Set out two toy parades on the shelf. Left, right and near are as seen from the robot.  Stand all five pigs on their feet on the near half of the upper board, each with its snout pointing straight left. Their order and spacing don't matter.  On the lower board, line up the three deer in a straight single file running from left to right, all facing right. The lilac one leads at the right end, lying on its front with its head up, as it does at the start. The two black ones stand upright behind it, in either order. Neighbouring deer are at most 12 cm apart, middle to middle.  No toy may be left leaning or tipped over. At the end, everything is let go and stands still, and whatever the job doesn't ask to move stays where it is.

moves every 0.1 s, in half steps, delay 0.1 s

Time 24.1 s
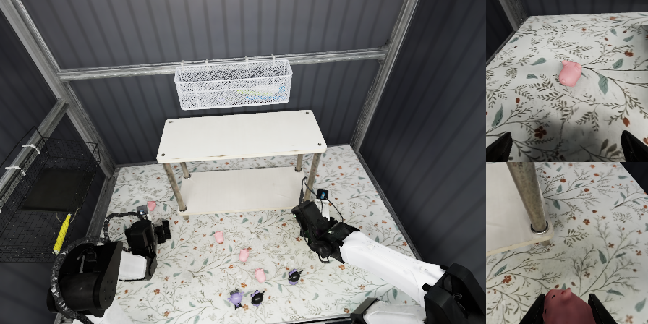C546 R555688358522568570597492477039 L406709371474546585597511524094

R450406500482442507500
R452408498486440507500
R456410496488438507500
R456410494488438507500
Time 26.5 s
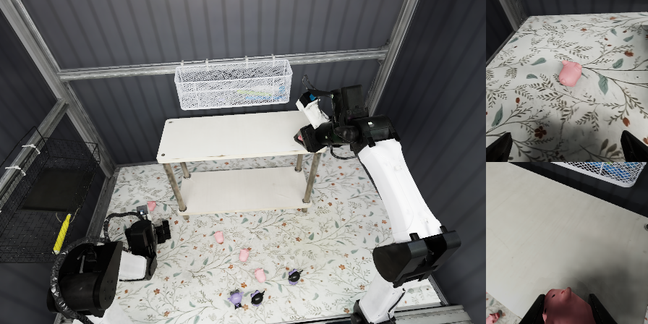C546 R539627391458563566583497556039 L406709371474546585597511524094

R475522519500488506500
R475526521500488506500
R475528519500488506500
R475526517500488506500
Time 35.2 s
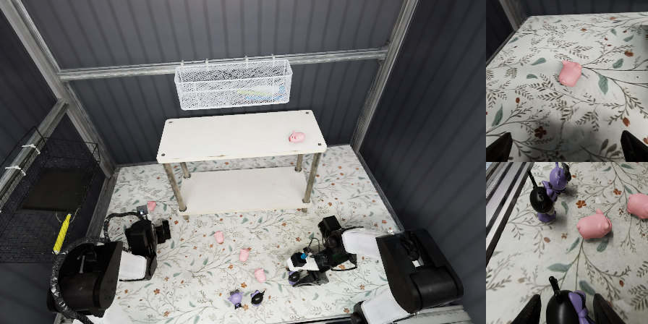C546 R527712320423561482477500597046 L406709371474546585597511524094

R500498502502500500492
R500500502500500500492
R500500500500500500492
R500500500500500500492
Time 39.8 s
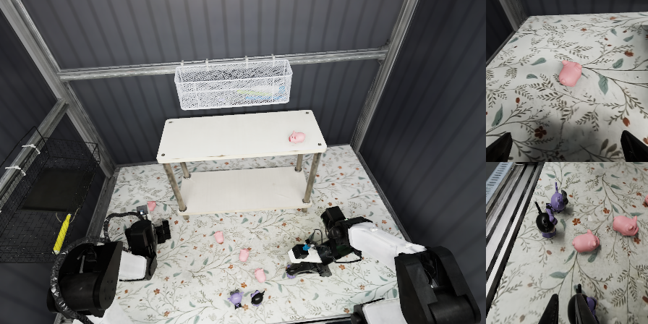C546 R528700321423561483478499598028 L406709371474546585597511524094

R552496535507508486536
R537510516501504488527
R528518505498502490510
R518512503500500492500
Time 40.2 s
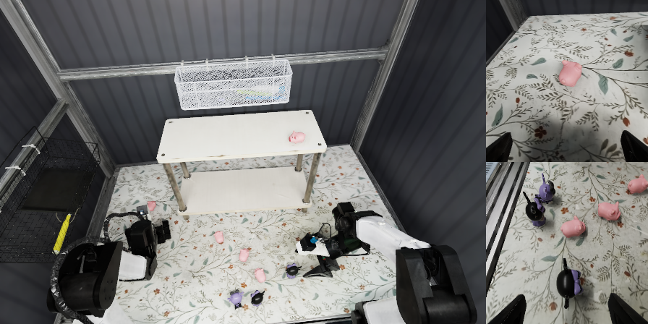C546 R534699326424564488484499599074 L406709371474546585597511524094

R514508503500498492500
R512506501500498494500
R512506501500498494500
R512506501502498494500
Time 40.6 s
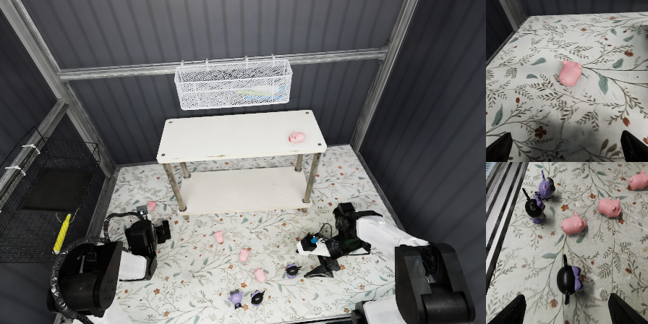C546 R535700326424564488484500599074 L406709371474546585597511524094

R510506500502498494500
R508504500500498494500
R506502502
R504500502
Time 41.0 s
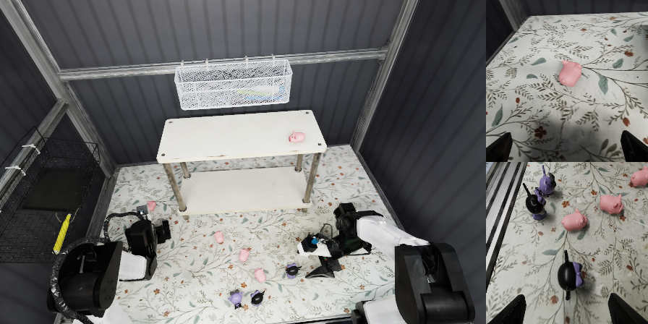C546 R536700326426566488484500599074 L406709371474546585597511524094

R502498504
hold
hold
hold
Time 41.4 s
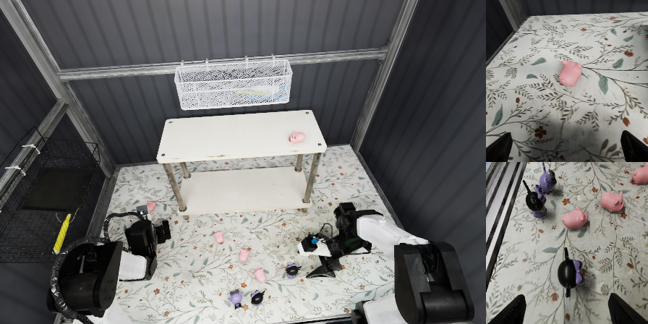C546 R536700326426567488483500599074 L406709371474546585597511524094

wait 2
R487512517506500500500
R474526535512500503500
R464540530510500502500
R459548518506498502500
R462548496500498502500
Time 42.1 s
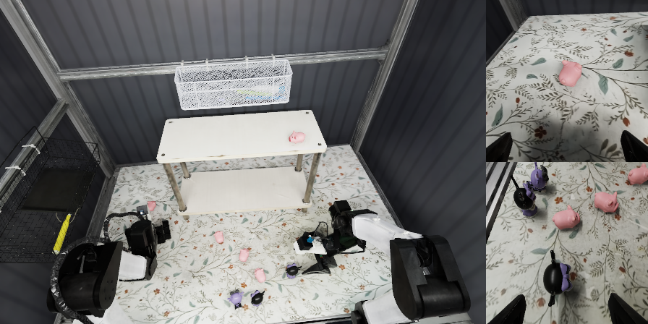C546 R533704329427567489482496598074 L406709371474546585597511524094

R465546484496500502500
R473538483494500502500
R479530483
R485522489496500502500
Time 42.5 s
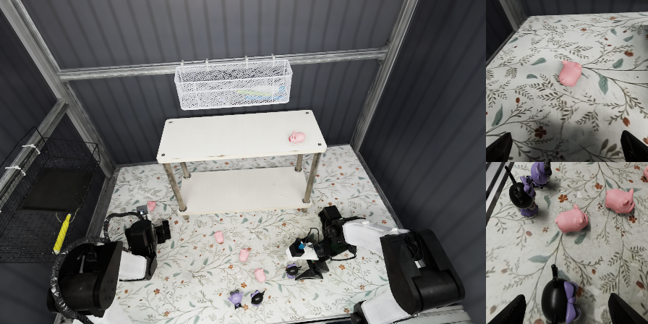C546 R528710327427567486479498598074 L406709371474546585597511524094

R489516487
R492512490496500502495
R494510490496502502495
R494510490496502502492
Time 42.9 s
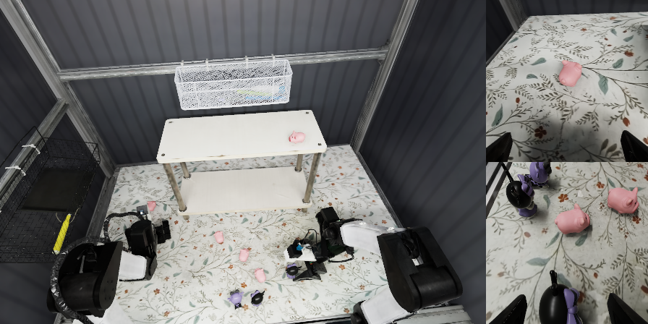C546 R527711327427567486479498598071 L406709371474546585597511524094

R495508488496500502492
R495508488496500502492
R496506490498500502492
R496504496498500502492
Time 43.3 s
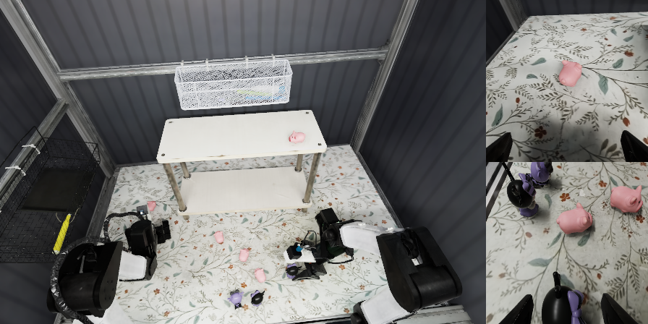C546 R527712326427567486479499598060 L406709371474546585597511524094

R498500498500500502492
R498498500500500502492
R498496500500500502492
R498496500500500502492
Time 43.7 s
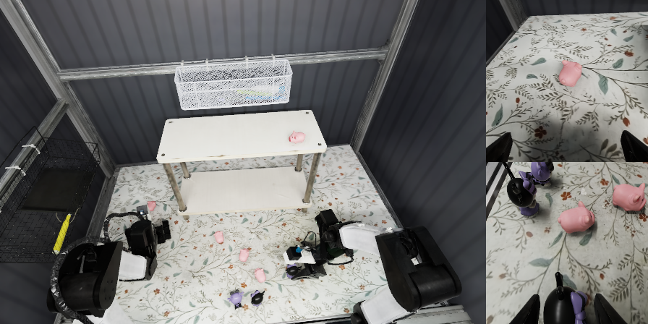C546 R527713326427567485480499598048 L406709371474546585597511524094

R498496500500500502492
R498496500500500502492
R498498500500500500492
R500498500500500500492
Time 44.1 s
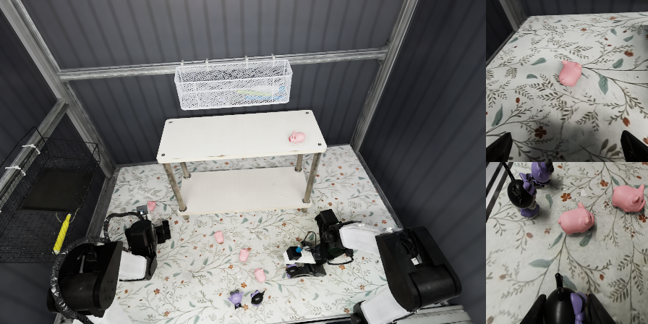C546 R527712326427567485480499598036 L406709371474546585597511524094

R500498500500500500492
R500498500500500500492
R500498500500500500495
R500498500500500500495
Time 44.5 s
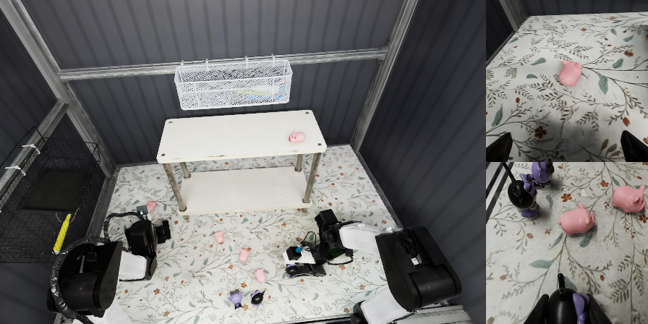C546 R527712325427567485480499598033 L406709371474546585597511524094

R502484490494500498506
R505470478486500497500
R505452486492500498500
R500440500500500500500
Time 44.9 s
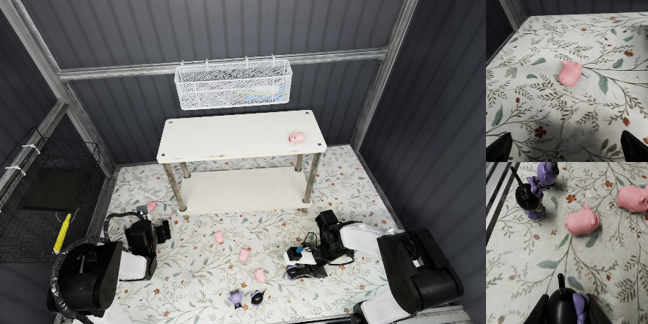C546 R527711323427567483480503598033 L406709371474546585597511524094

R497442512
R497450512504500500500
R498464510
R500472506504500500500
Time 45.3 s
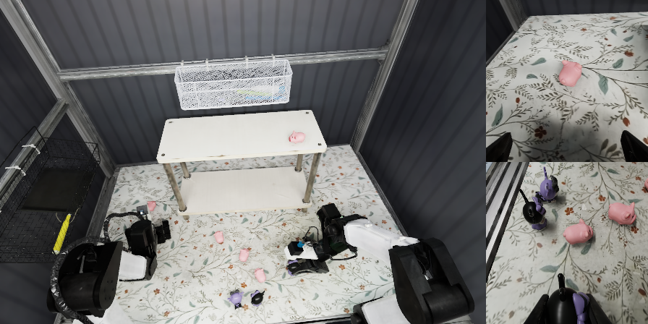C546 R527703325427567484480501598033 L406709371474546585597511524094

R500478506
R500482508
R498484510
R498486510
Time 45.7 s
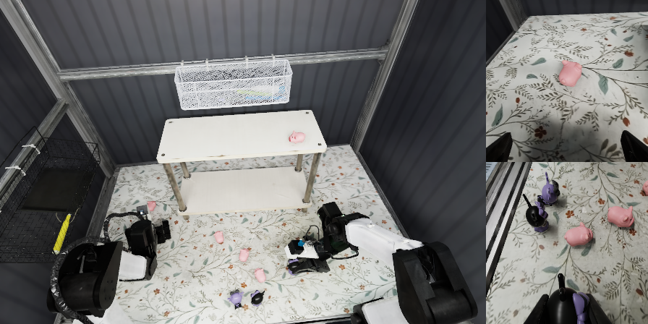C546 R527701324427567484480501598033 L406709371474546585597511524094

R498488510
R498488510
R498488510
R500490508
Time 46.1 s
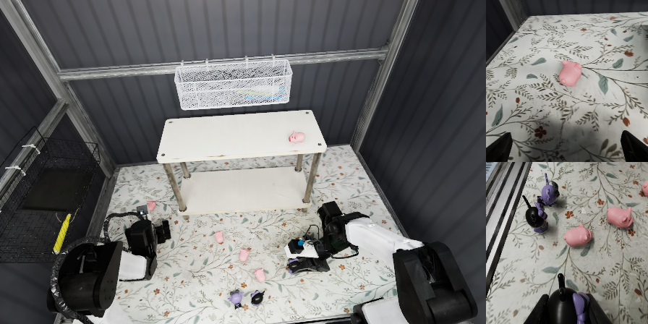C546 R527701325427567484480501598033 L406709371474546585597511524094

R500494504
hold
hold
hold
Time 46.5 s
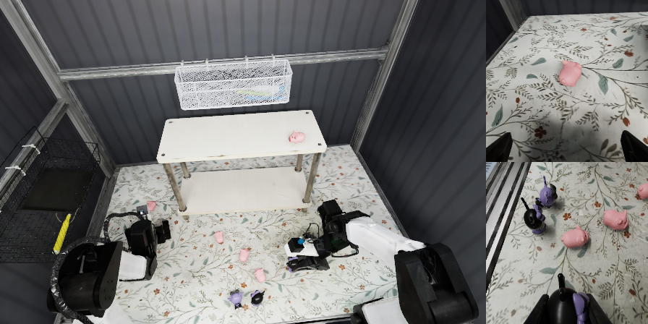C546 R527700325427567485480500598033 L406709371474546585597511524094

R493500526498516498500
R488498549494532494500
R474490573496546492500
R466482588499554488500
R474486573502542490500
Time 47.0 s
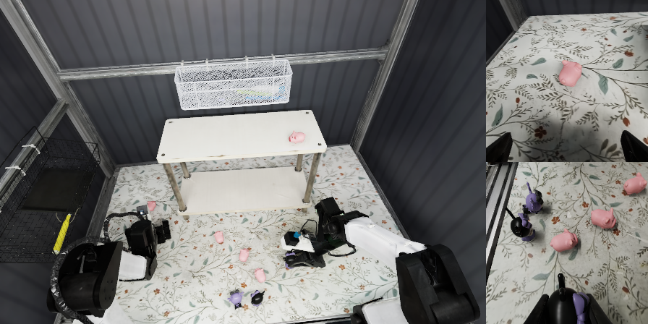C546 R524699330427567491492505600033 L406709371474546585597511524094

R472480581506544492500
R468476587506548492500
R470476581508542494500
R464466588512546495500
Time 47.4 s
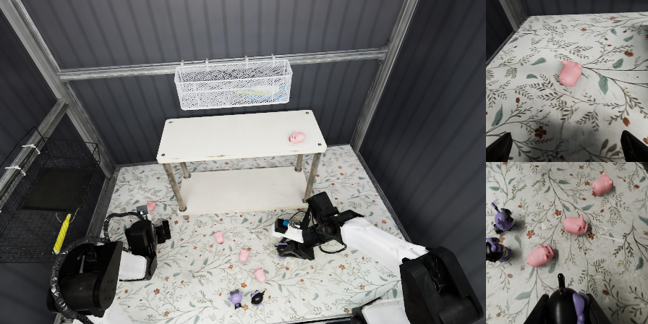C546 R519696338429570503510506599033 L406709371474546585597511524094

R463466594512554495500
R468472587512548497500
R463470592512552499500
R461474600510560496500
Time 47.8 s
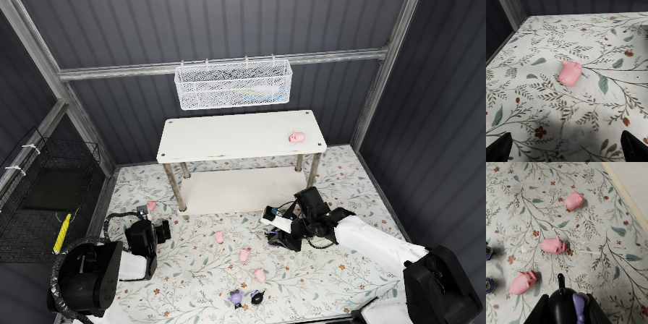C546 R513691345432572516528505596033 L406709371474546585597511524094

R453472606510564496500
R447468606512566499500
R451468608514568501500
R455470606514570501500
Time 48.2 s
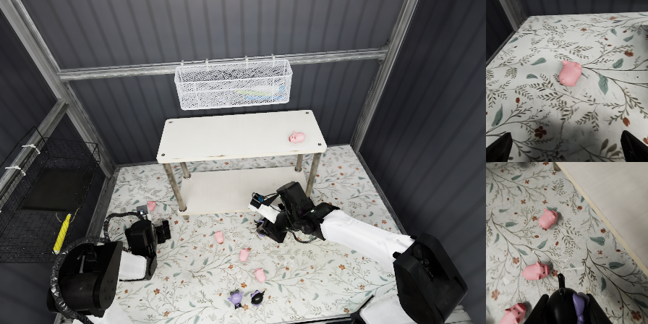C546 R505689354441575530549504587033 L406709371474546585597511524094

R455468606516570501500
R455468604516570501500
R455468602518570503500
R459474596518570503500
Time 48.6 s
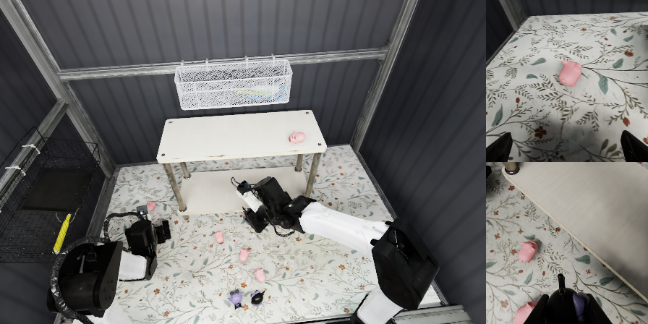C546 R496687365453576545570502571033 L406709371474546585597511524094

R464482590516570501500
R466486584516570501500
R466490582518570501500
R470496581518570501500
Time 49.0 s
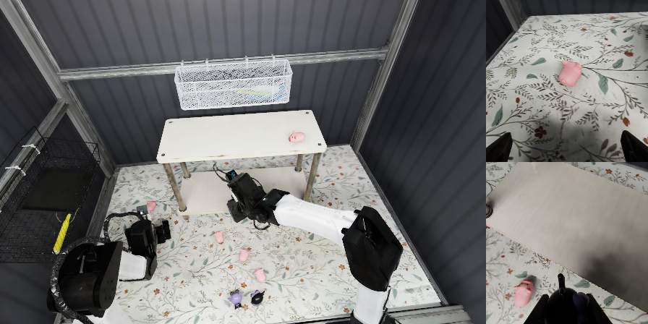C546 R487685374467575558587500550033 L406709371474546585597511524094

R466502580520566503500
R462506582520564503500
R481504563520548503500
R483508555520538503500
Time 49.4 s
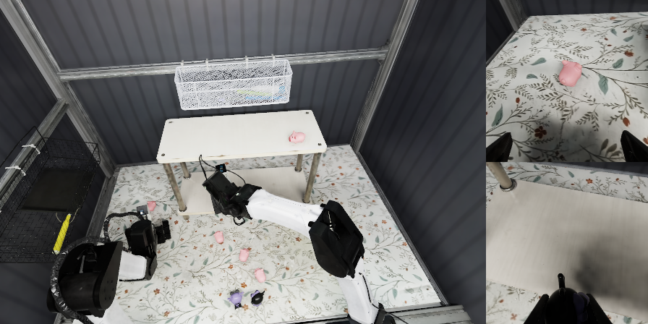C546 R478687383482573566596500526033 L406709371474546585597511524094

R488510547518532503500
R475506555520528505500
R476508549520524505500
R492514536516520501500
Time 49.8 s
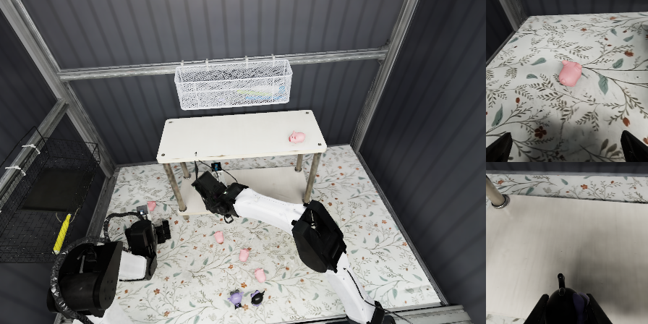C546 R473689388488571570599501516033 L406709371474546585597511524094

R503514530514516497500
R509512528514514497500
R507512528514514497500
R507512528514514497500
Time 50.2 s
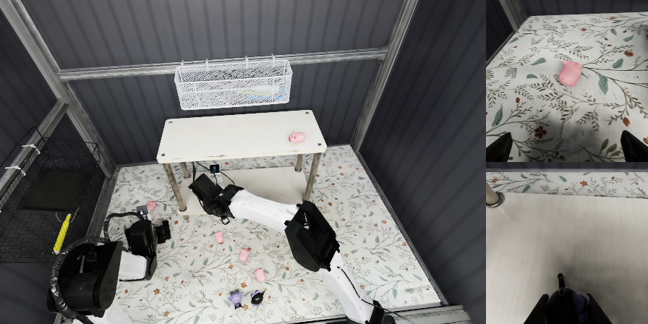C546 R473693389491571570599500513033 L406709371474546585597511524094

R507514528514514497500
R507514528514512497500
R507508528514512499500
R507502528514512499500
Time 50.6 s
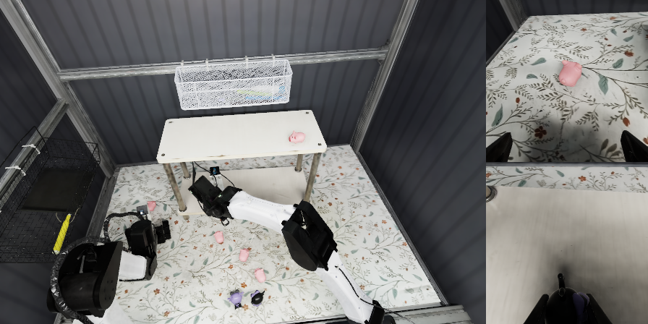C546 R473696389492572569599499512033 L406709371474546585597511524094

R507498528514512499500
R505498528514510499500
R507498526514510499500
R507498524514510499500
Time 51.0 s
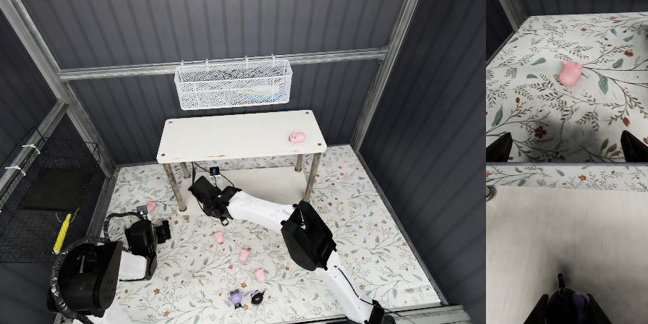C546 R473696389493571570599499512033 L406709371474546585597511524094

R505498522514510499500
R503498516512506501500
R503498512508504500500
R502498506
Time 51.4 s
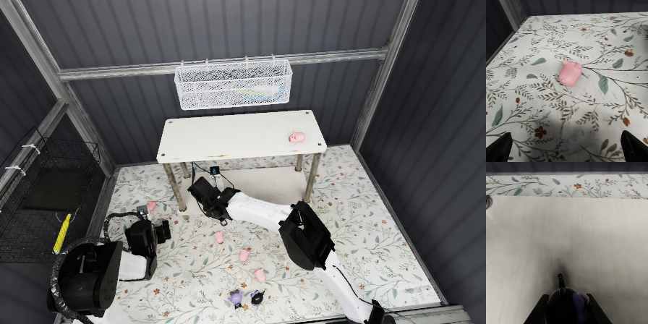C546 R473696391495568574600498508033 L406709371474546585597511524094

R504502500
R504504498
R504506498
R504506496
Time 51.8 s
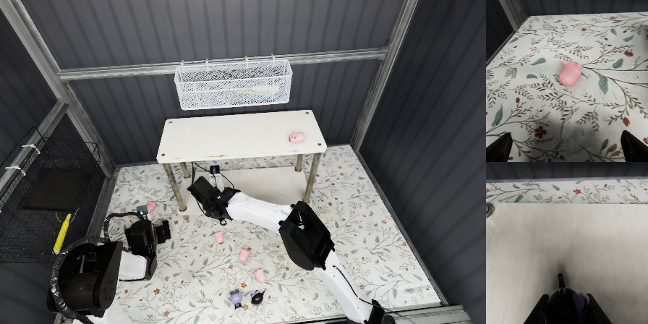C546 R473695392495566575600499508033 L406709371474546585597511524094

R504506496
R502504498
hold
hold
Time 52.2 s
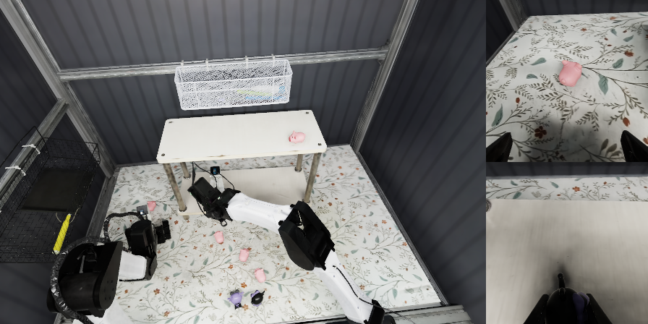C546 R473696392496567575600498508033 L406709371474546585597511524094

hold
R500498500498500500538 L510514466476508497500
R500498500498500500538 L519528431452514494500
R504494490498502500522 L524476421456518492500
R509490482498504498500 L522430423468520490500
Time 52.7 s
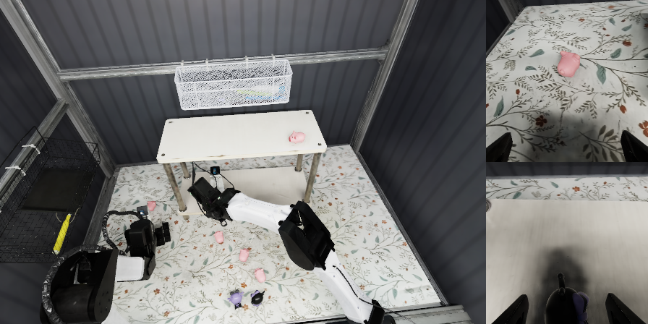C546 R473696392496567574600498508070 L407708367477554581597511520094

R512480469 L521396431479520489500
R514468457498504498500 L521380437485520489500
R521444447502512500500 L523382435483520489500
R523412443510518506500 L523388429483520489500
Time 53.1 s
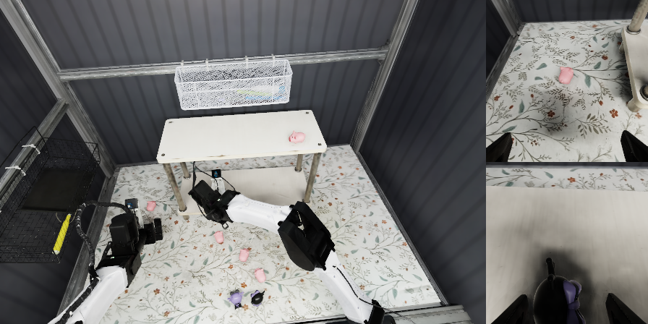C546 R475699389499569572600494506070 L409686360485554583599508513094

R517396429521528515500 L526392425480520491500
R514400415527538519500 L528390423482522491500
R499458396529540515500 L532382423486524491500
R488514383530538509500 L534374426488524489500
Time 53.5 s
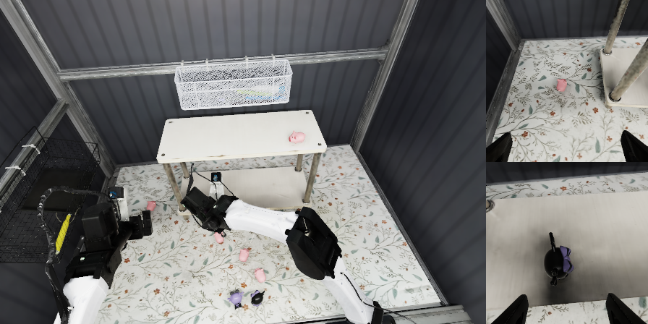C546 R475688378503563577600499496070 L411662352493554584600504505094

R488564383526530501505 L527370433496522492500
R489598391522524493505 L521366441502518494500
R506604418517518487500 L512400453502514496500
R517588441513514485500 L508432464500510498500
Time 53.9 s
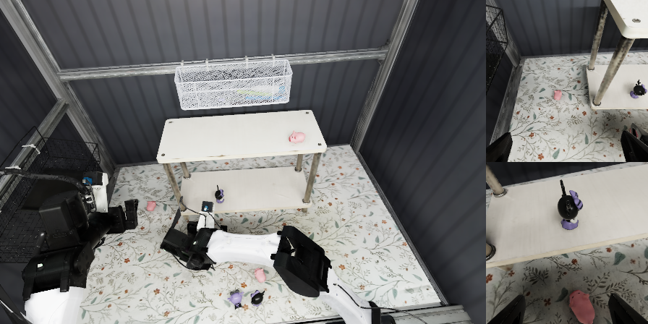C546 R467697358509555583599503487075 L412636344500549587600502499094

R524550467511512488500 L505466476496508498500
R523524481510510490500 L503484484494506498500
R519510489508506490500 L504492492496506498500
R516506493506504490500 L506494494498506498500
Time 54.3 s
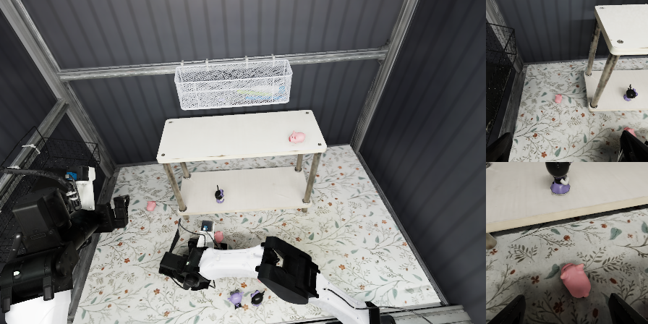C546 R468706352514552584599501483075 L411628340501548588600502498094

R514502495506502490500 L508494494
R512502495506502490500 L508492496
R512504495504502490500 L506492496
R512504493504502490500 L506490496
